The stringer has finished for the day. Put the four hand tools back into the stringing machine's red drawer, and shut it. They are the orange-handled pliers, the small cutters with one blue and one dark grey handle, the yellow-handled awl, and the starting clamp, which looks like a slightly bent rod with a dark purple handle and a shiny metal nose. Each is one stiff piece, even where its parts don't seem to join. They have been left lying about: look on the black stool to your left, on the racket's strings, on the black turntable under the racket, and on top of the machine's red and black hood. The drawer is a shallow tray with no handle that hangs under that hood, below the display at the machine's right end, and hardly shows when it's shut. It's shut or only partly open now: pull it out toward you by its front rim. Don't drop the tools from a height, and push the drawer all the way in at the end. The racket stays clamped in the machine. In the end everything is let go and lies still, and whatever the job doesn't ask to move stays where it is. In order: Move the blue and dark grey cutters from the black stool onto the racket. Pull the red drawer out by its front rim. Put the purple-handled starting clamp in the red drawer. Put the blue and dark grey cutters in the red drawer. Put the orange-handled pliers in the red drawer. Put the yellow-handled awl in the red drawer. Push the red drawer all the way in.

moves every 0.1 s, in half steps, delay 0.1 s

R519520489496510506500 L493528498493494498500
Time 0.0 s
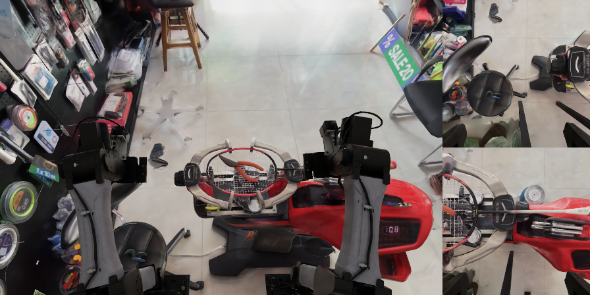C557 R573668344501589546600497504092 L435670340499589545600500502092

R537538479489518510500 L485558494484488497500
R551554470484526516500 L480580492480482496500
R548554468487526517500 L475582494480478496500
R544554468489524518500 L470580498482476498500
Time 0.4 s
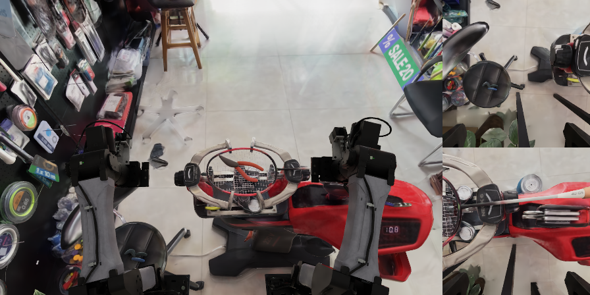C557 R580675341502592539600501492092 L435679338500593536600498505092

R542552469492524520500 L468580498483474500500
R541550473494524519500 L468584498481474500500
R542548475496524518500 L468586498481474500500
R543552477498524518494 L465584497484472501500
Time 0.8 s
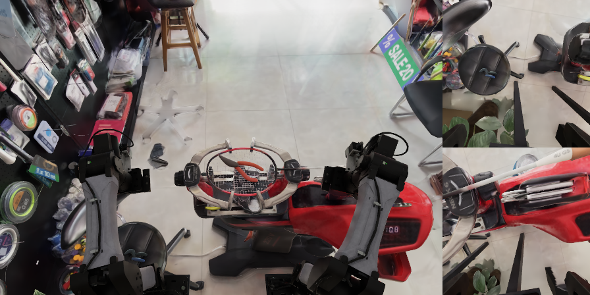C557 R589685334500595530596508474092 L432693336499597525599497516092

R543554477498524518494 L466584495484472501500
R543558479496524518493 L466584495484472503500
R544558481496522518500 L466586495484472503500
R546562480498524518494 L466588493486472503500
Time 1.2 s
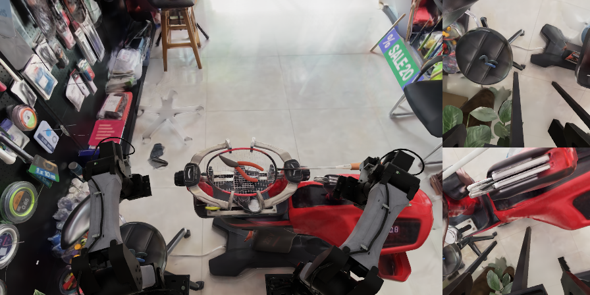C557 R597694328497596526590514458084 L428707335497599514596499527092

R545562478498524518500 L466586493486472503500
R545562478499524515494 L465586491487470505500
R546562480499524515500 L468586492487470505500
R545562478499524515494 L469588490487470506500
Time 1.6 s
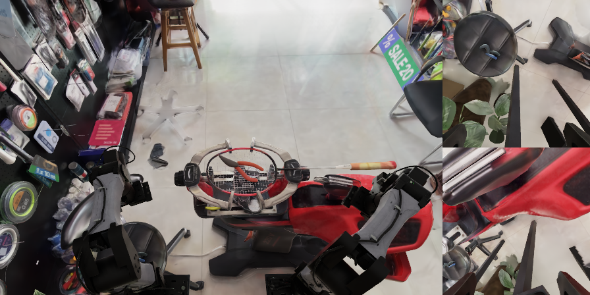C557 R606704323494597523580518443076 L425721333497600506592501539092

R545562478501526515500 L466588488489470506500
R545562476501526515494 L466588488490470508494
R542564475501528515500 L466586488492470507494
R543564477503528516494 L468586488493470509495
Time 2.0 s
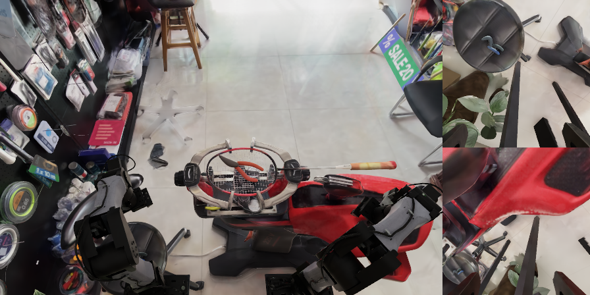C557 R614714317491597521570521432069 L421735332495600499586505550089

R542566475503530516500 L468588486494470508500
R542564475505532513494 L468588486495470510500
R542564475505532513500 L468588486496470512500
R542564475506532513494 L468588488496470512495
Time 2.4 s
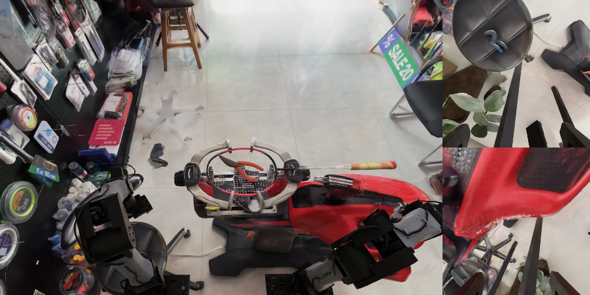C557 R622724312490597522557524421062 L418749330494600495579508561086

R543566477508532512500 L466588486498470511495
R540568476510532511494 L465588485498468513500
R540566476510532511500 L467588484500468513500
R540566476512532511494 L469588483501470515500
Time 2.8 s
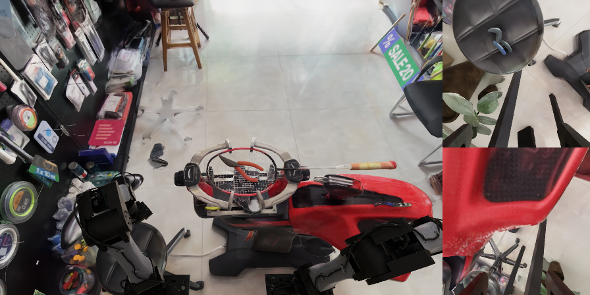C557 R630734306490596525542527413054 L415763328491599492570512571081

R542566475514532510500 L469588483501470515500
R540564476516532509494 L468588481503470514494
R540564476516532509500 L468586481503470514494
R541564477517532507500 L468586479503470514495
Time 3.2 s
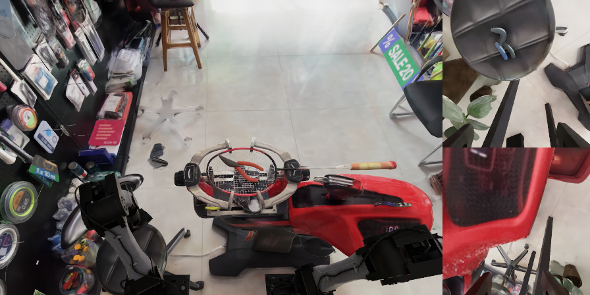C557 R638745300492595530527531409047 L412777326488599492559514579077

R543564477518532504500 L469586479503472516500
R547562477520530502500 L469588479505472515500
R550560479522528501500 L469586479505472515500
R552560480523526498500 L469586477508472516500
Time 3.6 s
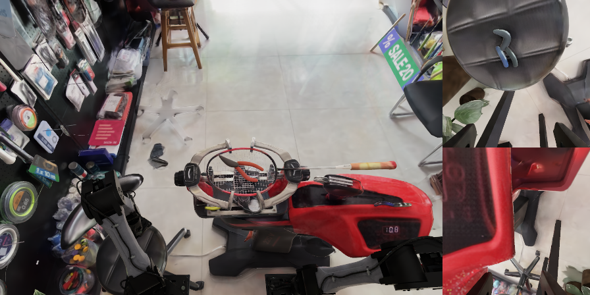C557 R644756293495593536512537408046 L409791324485599492548514586074

R559558480524526496500 L468584479508472518500
R566554482525524491500 L465584485511472519500
R567554481525522491500 L461584490514472521500
R566554482524518490500 L458584494516472522500
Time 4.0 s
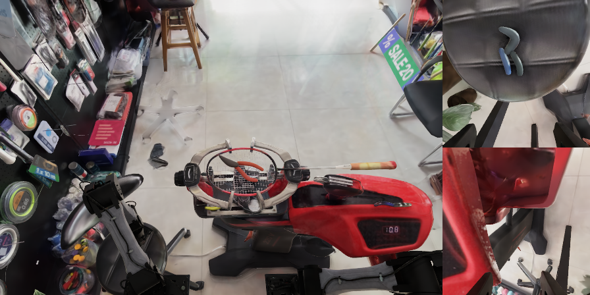C557 R650767288500590544500544410046 L407805320482598493537514592074

R564556482525516487500 L458584494516472522500
R544536493520512491500 L466554495512480517500
R540532494519510489500 L468548494512482517500
R541528496518508490500 L470544493512482517500
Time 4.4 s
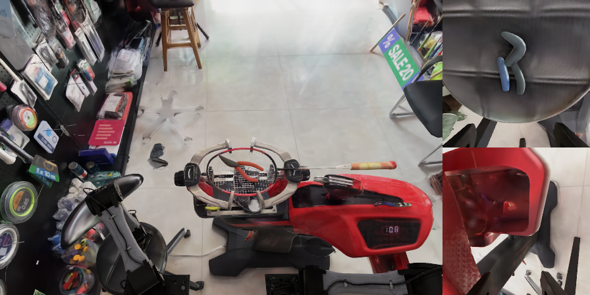C557 R656777284508587549495550414046 L404818318476597497526509596074

R543532496518508490500 L473552488510482516500
R530524496514506493500 L481538483504486511500
R525518498514506493500 L482530485504486511500
R523516500514504493500 L479526488505488513500
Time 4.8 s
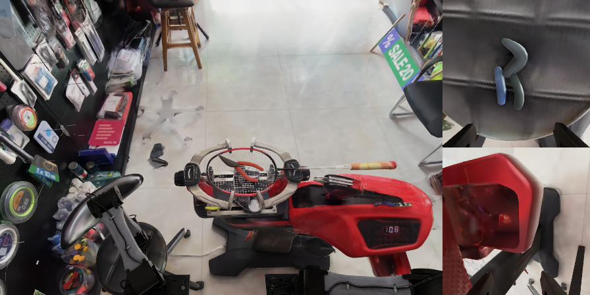C557 R661782282513584552494553416046 L401824318472596501520505598074

R525518500514504493500 L482530485504488511500
R519518500513504495500 L486528479501488510500
R515514501511504496500 L489524481501490508500
R516512503511504496500 L488522483501490508500
